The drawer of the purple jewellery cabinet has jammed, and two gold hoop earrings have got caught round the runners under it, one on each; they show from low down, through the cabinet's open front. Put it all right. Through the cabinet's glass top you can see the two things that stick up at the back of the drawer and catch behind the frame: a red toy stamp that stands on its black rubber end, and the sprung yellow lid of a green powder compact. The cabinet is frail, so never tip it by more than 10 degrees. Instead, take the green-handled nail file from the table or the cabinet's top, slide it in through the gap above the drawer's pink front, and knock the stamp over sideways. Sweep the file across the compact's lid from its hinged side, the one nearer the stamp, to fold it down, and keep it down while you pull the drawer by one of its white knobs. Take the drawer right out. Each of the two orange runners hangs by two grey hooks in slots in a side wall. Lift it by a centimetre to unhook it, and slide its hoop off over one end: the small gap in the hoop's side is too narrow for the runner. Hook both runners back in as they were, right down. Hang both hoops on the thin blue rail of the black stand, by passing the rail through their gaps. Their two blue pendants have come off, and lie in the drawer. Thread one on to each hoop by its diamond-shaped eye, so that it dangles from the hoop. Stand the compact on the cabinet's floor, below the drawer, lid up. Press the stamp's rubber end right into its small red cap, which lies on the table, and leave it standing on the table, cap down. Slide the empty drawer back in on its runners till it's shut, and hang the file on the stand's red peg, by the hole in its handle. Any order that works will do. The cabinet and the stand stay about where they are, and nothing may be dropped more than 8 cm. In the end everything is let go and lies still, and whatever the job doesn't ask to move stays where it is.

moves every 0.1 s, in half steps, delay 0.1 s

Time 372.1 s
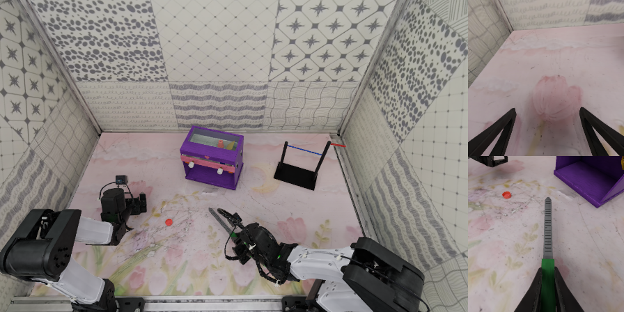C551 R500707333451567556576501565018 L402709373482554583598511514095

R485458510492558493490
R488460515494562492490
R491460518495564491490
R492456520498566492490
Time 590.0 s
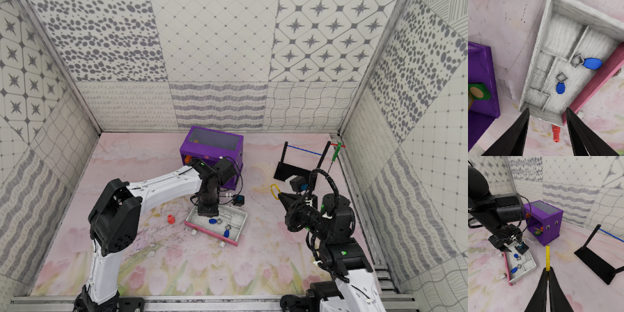C551 R534662346447533578582499557004 L481705356500599512497512401055

L509516455480502497500
L509514455480502497500
L508512453480502497500
L508512453480502497500
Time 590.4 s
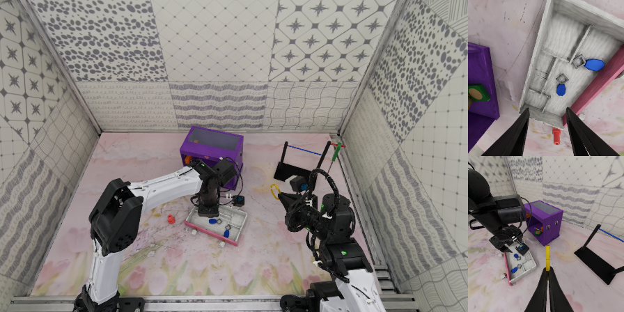C551 R534662346447533578582499557004 L481705357500599513497513401055

L508512453480502497500
L505512453480502497500
L505512453480502497500
L505510457481502498500
L508504462483502497500
L508504462485502497500
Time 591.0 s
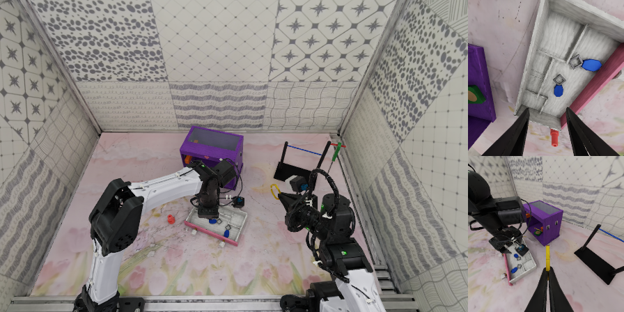C551 R534662346447533578582499557004 L481707355501599510497510401055

L509504464485502497500
L507504465486502498500
L507504465486502498500
L507504465486504498500
L507504465486504498500
L507504465486504498500
L507504465486504498500
L507504465486504498500
L505504470487502497500
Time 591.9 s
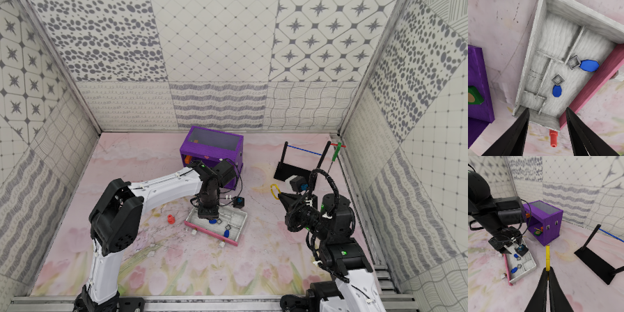C551 R534662346447533578582499557004 L481707354501600509497509400055

L504504478490502498500
L503502483
L501502488
L500502491
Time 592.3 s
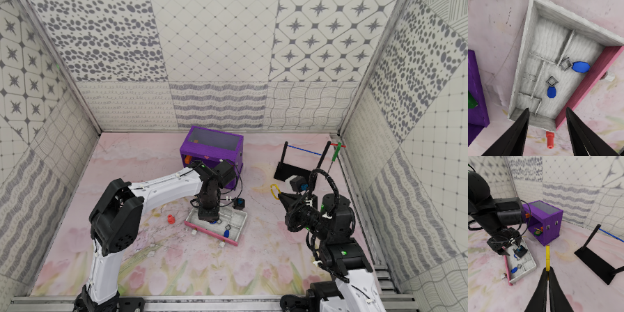C551 R534662346447533578582499557004 L481707352503600505497505400055

L500502491
L501502493
L501502493
L501502493
L501502493
L501502493
L499502494
L500502496
hold
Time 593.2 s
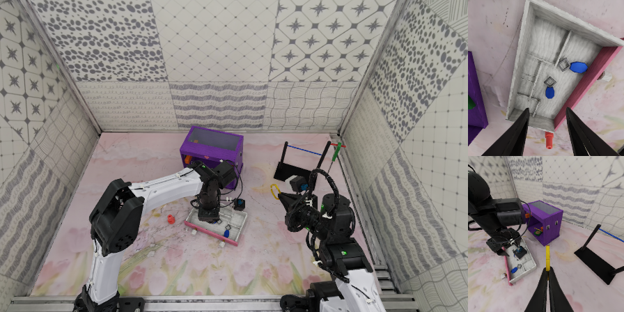C551 R534662346447533578582499557004 L482707352503600504496504400055

hold
hold
L501516497498500501473
L503530496496500502473
L502542495496500502484
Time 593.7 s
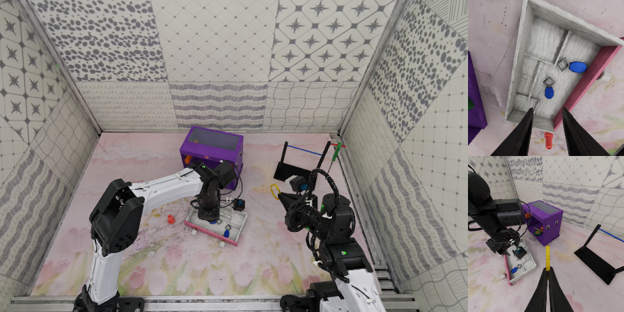C551 R534662346447533578582499557004 L481708351502600503496503400037

L503542496
L505532502499500498500
L510522506
L511520508
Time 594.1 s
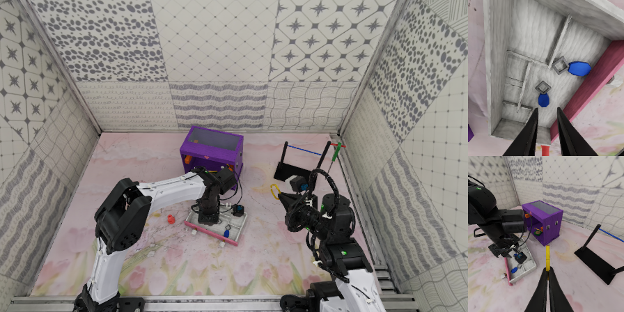C551 R534662346447533578582499557004 L481714349500600500496500400028

L507518505
L505518504
L505520506
L505518506
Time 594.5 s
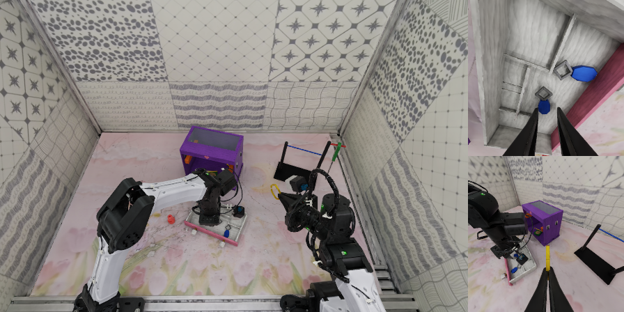C551 R534662346447533578582499557004 L481717350500600500496500400028

L505512506
L505506504
L505502504
L505502504
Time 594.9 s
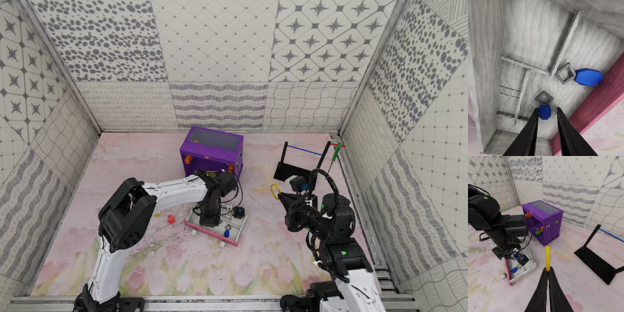C551 R534662346447533578582499557004 L481718350501600500496500400028

L502502504
L502502504
L502502504
L502502504
L502500504
L502500504
L502500504
L502500504
L502500504
L502500504
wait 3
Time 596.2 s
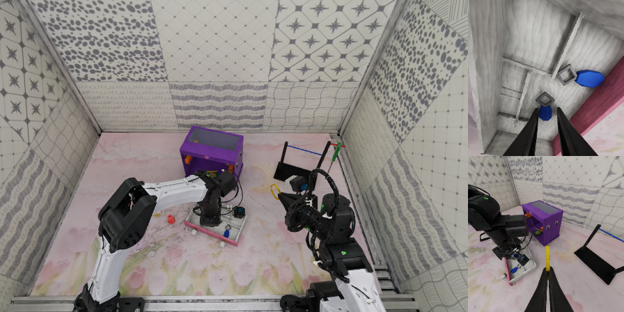C551 R534662346447533578582499557004 L482718350501600501496501400028

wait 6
L500500500498500501495
L500500500498500501495
L500500500500500500492
L503500501500500500492
L501500502500500500492
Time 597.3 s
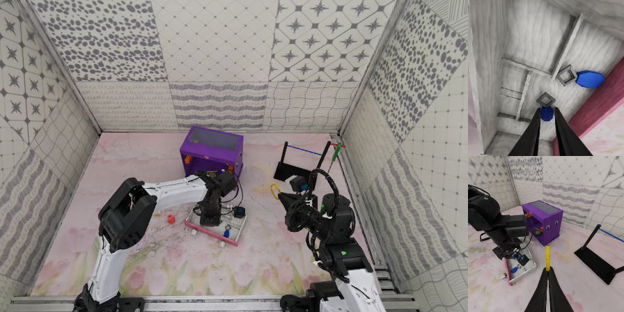C551 R534662346447533578582499557004 L482718350501600501496501400020

L500500500500500500492
L500500500500500500495
L500500500500500500495
L500500500500500500506
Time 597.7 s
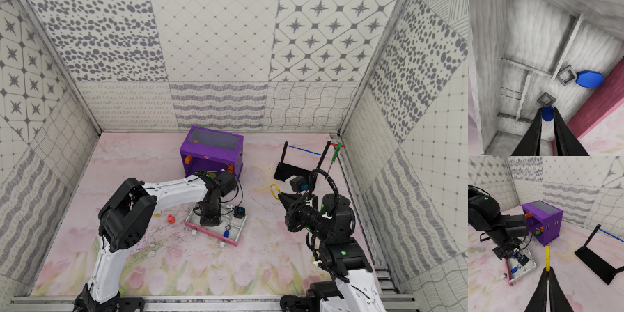C551 R534662346447533578582499557004 L482718350501600501496501400018

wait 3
R502502470503506501496 L500470500
R504504442505512502496 L498440501
R507510443504512503496 L501436502
R504516437504518503496 L487418505501496497500
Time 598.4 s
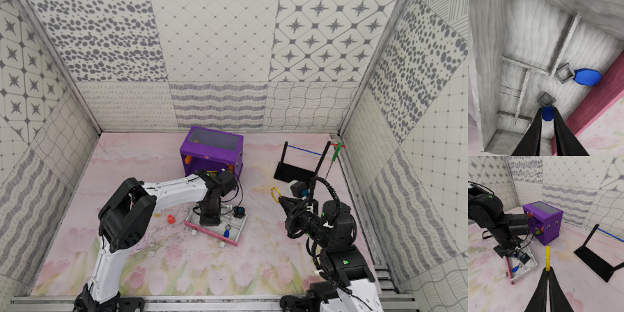C551 R534661341447529580583497556004 L482717350500600500496500400018

R501536439497524504496 L467406501503492496500
R498548425498528505496 L453392499502488495500
R518534455497532504496 L464406505504490494500
R526538485499550503496 L456414502502488495500
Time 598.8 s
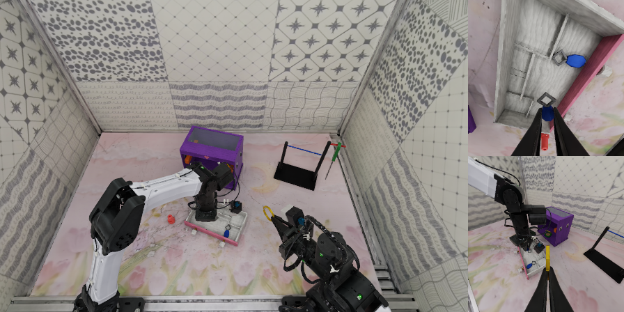C551 R526662326441522578579497561004 L478707350501600499499499400018

R520542499503562501496 L451422496500488496500
R490546480510556502496 L439414495500484496500
R511524499513560504496 L449422497502488495500
R506508517521564514496 L453432492501490497500
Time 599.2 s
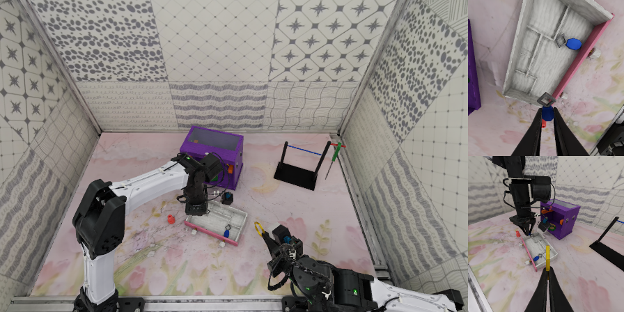C551 R520671319448527581583493556004 L471698351503600499505499400018

R490498525521560523496 L459444490497492499500
R463504519522550525496 L455442491496490497500
R467496510515534526496 L464446496500492496500
R460492514515526530496 L480450497504496495500
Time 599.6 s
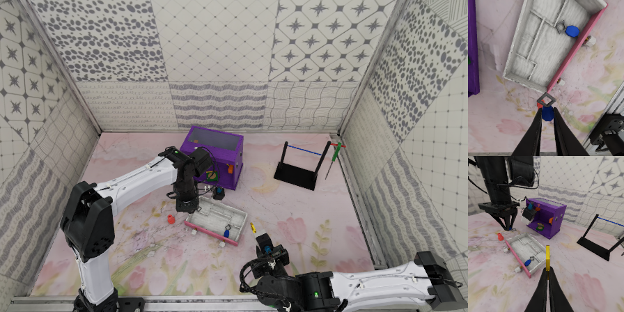C551 R515677321469521593593485535004 L464693350502600497511496401018

R453488517515524533496 L495460498506498495500
R437500521514524527496 L499468498504500495500
R453502517511520517496 L501470502504500495500
R450488521510518524496 L501470502506500495500
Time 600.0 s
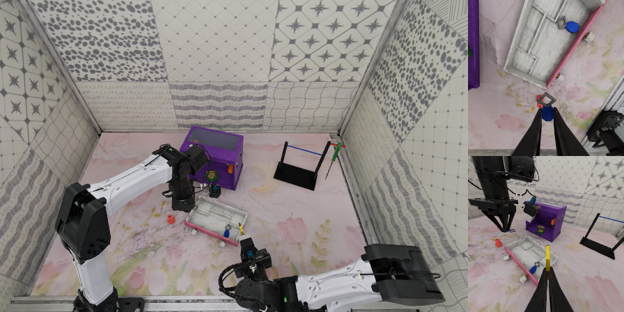C551 R506683323476514596595486527004 L462691349502600496512496401018

R439474526511518530496 L501470502506500495500
R427490533511520521496 L501470502506500495500
R447492524510516515496 L503470501506500495500
R450488525509514518496 L503470501506500495500
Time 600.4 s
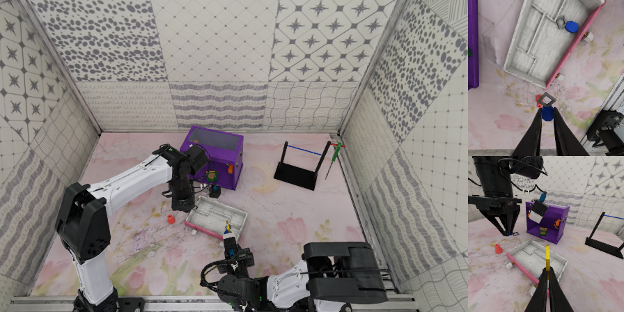C551 R496686326481510598597489520004 L462691349502600496512496401018

R447492529510514515496 L501470502506500495500
R436506537510516511496 L501470502506500495500
R442508545508512507496 L501470502506500495500
R457500549505508506496 L501470502507500496500
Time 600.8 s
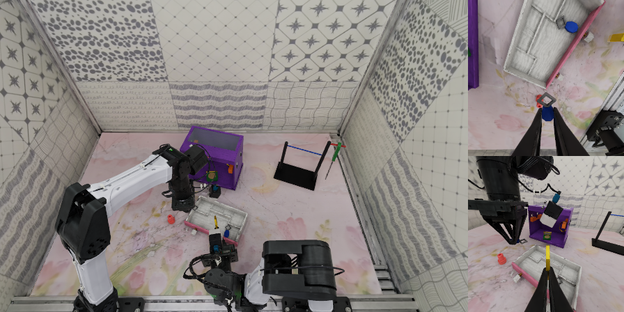C551 R486687331486505599599494514004 L462691349502600496512496401018

R474494542505504504496 L501470502507500496500
R478496536 L502472504507500496500
R480504531502494499496 L502476504505500497500
R481504530501494497496 L500478504505500497500
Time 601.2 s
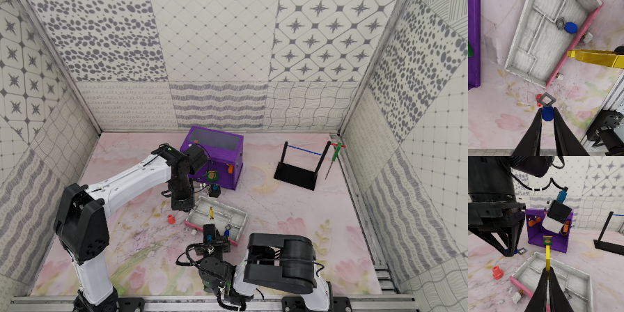C551 R483687338490503600599497510004 L462690349503600497512496401018

R482504527501494497496 L500478504505500497500
R482504522499494498496 L500478504
R484506513499494498496 L502478504
R481508507498492496496 L502480504
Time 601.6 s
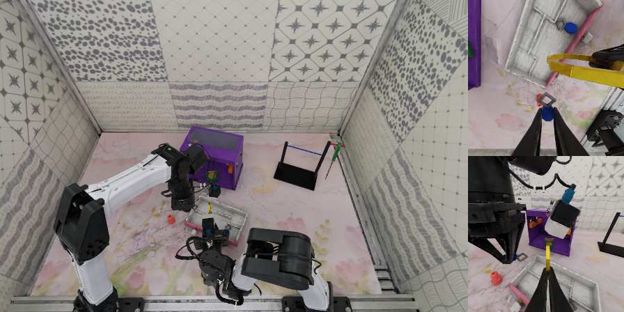C551 R481686343489502599599498511004 L462690349503600497512496401018

R478508505500488496496 L501480502
R473508505500486496496 L500480504
R475510504498486496496 L500480504
R480508501498490496496 L500480504
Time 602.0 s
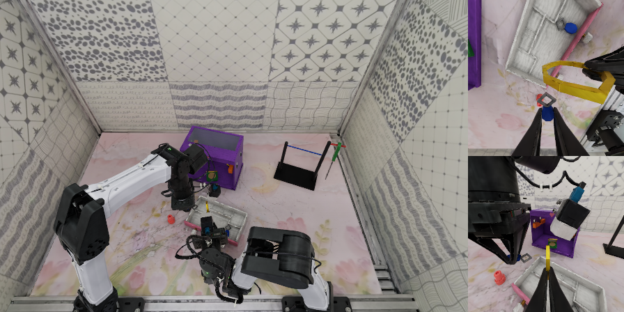C551 R479687343484502599599498516004 L462690349503600497512496401018

R485508501498494496496 L502480504
R489508501 L501480502
R492506502 L501482502
R492506502 L499484503
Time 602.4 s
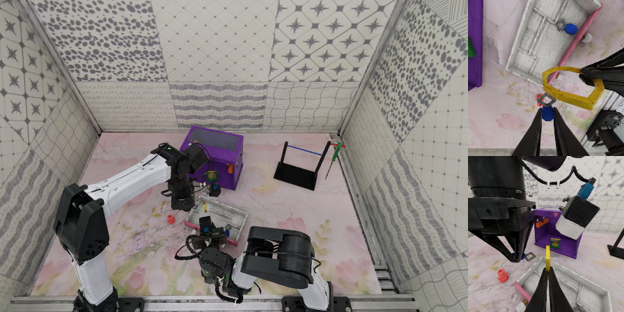C551 R478687343481503598598497519004 L462689350503600497512497401018

R492506502 L499484503
R494506501 L499486503
R494506501 L499486503
R494506501 L499486503
R494506501 L501486502
R494506501 L501486502
R494506501 L501486502
R494506501 L499488503
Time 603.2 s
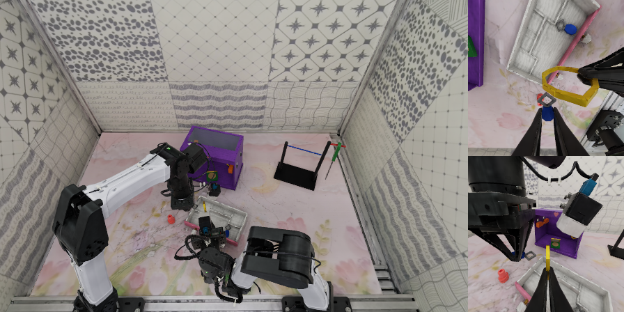C551 R478687343481503598598497519004 L462689349504600498512497401018

R496506502 L499490503
R498506501 L499490503
R500506500 L499490503
R500506500 L499490503
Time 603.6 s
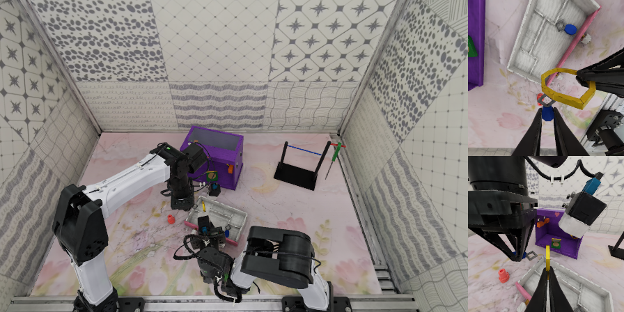C551 R477687343481503598598496519004 L462689349504600498512497401018

R500506500 L499490503
R500506500 L501490502
R500506500 L501490502
R500506500 L501494502
R500504500
R500504500
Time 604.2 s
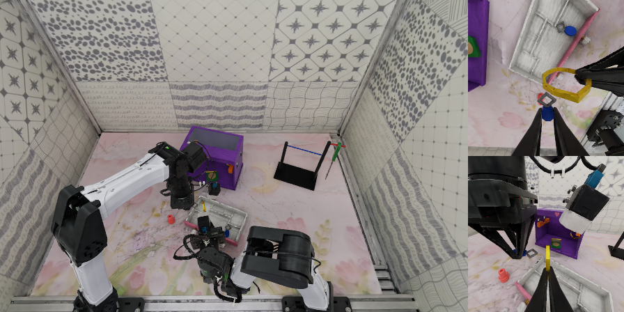C551 R477687343481503598598496519004 L463688350504600499512498401018

R500504500
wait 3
R496504500500498500496
R492504497500494500496
R487502497500492500496
R485500497501490502496
R485498497501490502496
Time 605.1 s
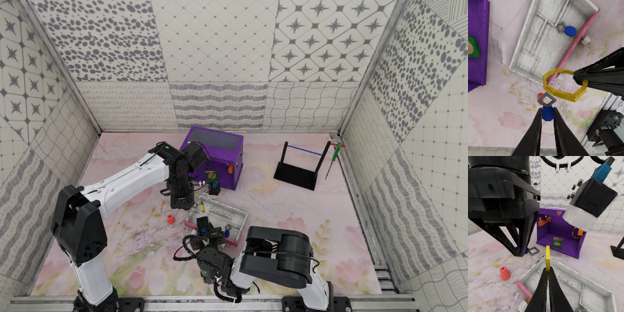C551 R476688343478504598598495522004 L463688350504600499512498401018

R485498497501490502496
R485496497501490502496
R485494497501490502496
R485494497501490502496
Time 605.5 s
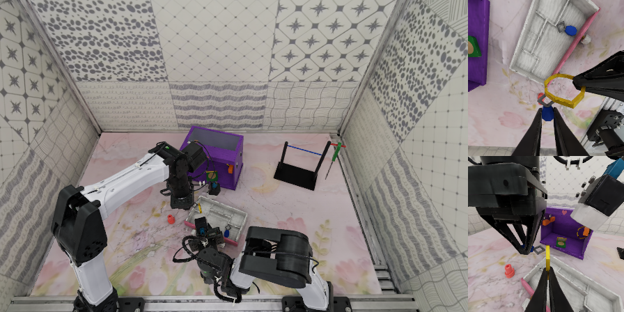C551 R474689343474504596596495526004 L462688350504600499512498401018

R485494497501490502496
R484494495501488502496
R481494494501488502496
R483494493501488502496
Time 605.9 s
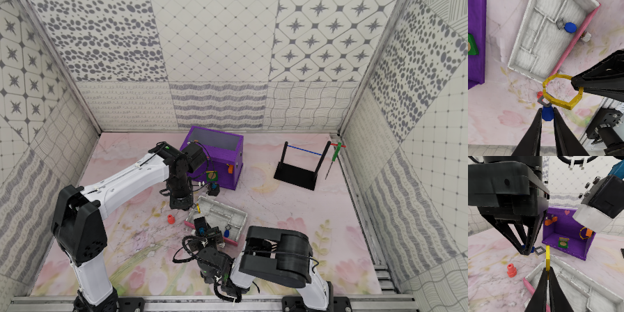C551 R473689343472504596596495529004 L462688349503600498512498401018

R486494494501490502496 L504500503
R488494495501492502496 L504500503
R488494495501492502496 L505500502
R490494494501492502496 L505500502
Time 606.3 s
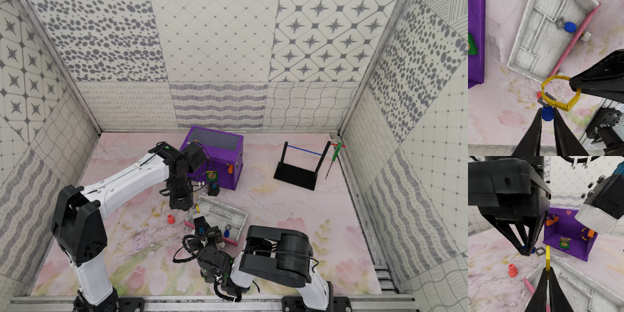C551 R473689343470504595595495530004 L462688349502600498512498401018

R490494494501494502496 L505500502
R490494494501494502496 L504500503
R490494494501494502496 L505500504
R490494494501494502496 L505500504
R490494494501494502496 L505500502
R490494494501494502496 L505500502
R490494494501494502496 L505500502
R490494494501494502496 L505500504
R493494495 L505500504
R493494495 L506500504
R493494495 L506500504
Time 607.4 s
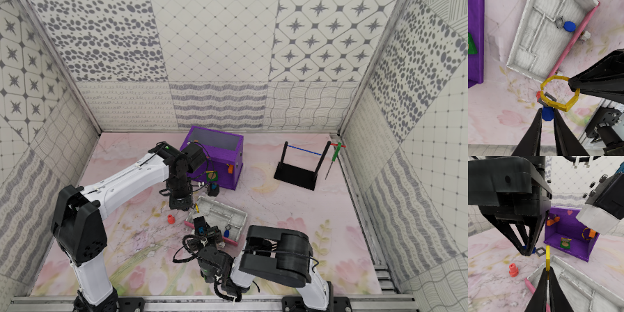C551 R472689343469505595595495531004 L461687349502600497512497401018

R493494495 L507500505
R493494495 L505500506
R493494495 L507500505
R495494496 L507500505
R495494496 L507500505
R495496496 L508500507
R496496497 L508500507
R496496497 L508500507
R496496497 L508500507
R498496496 L508500507
R498496496 L508500507
R498496496 L508500507
R498496496 L508500507
R498496496 L508500507
R498496496 L506500508
R498496496 L506500508
R504496498501502502496 L506502508
R509496500501506502496 L508500507
